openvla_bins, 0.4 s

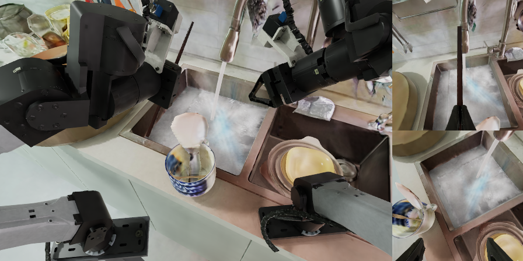R 141 -79 464, -44 13 89, 81 -37 46, 70. L -45 -117 434, 39 -41 82, 87 46 -19, 5. Camera 722, -3 -64 -77

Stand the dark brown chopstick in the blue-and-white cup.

142 122 125 119 162 135 192 157 151 109 152 138 124 0
